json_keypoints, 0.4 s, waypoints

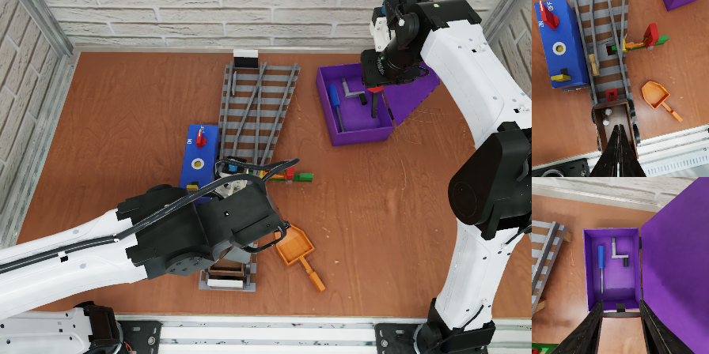R 505 -227 156, 41 0 -91, 12 -99 5, 47. L 173 64 155, 40 -11 -91, -22 -98 2, 0. Camera -6 6 716, 44 0 -90, 1 -100 0
{"right": {"points": [455.3, -226.6, 265.7, 501.0, -193.3, 154.6, 509.0, -260.1, 158.3]}, "left": {"points": [125.0, 76.8, 264.0, 170.8, 54.4, 154.9, 175.2, 73.9, 154.6]}}

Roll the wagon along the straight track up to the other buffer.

{"right": {"points": [470.6, -223.2, 228.4, 509.7, -185.5, 116.7, 519.4, -248.9, 117.1]}, "left": {"points": [126.0, 77.3, 260.4, 173.8, 58.1, 151.6, 177.9, 77.7, 151.8]}}
